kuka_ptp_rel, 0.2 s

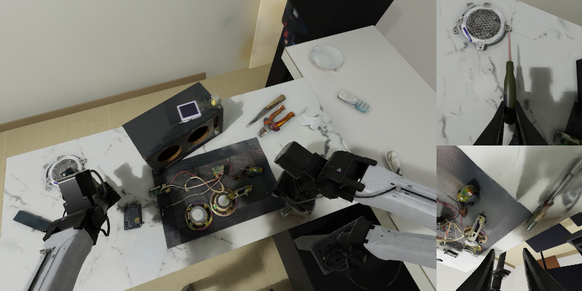R joints 27 76 52 -58 -10 85, 198 -173 97, 5 22 -97, -83 -53 -16, 46. L joints -4 104 63 -18 -11 -20, 436 313 60, 52 16 -84, 32 -95 1, 18. Camera 171 40 720, 37 -17 -91, -41 -91 0

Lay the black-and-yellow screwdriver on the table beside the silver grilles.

R: PTP_REL {A1 -0.03, A2 -0.50, A3 -1.61, A4 -0.96, A5 2.12, A6 5.00}
R: GRIP(46.5)
L: PTP_REL {A1 0.12, A2 1.81, A3 -1.44, A4 3.22, A5 -0.03, A6 0.54}
L: GRIP(0.5)
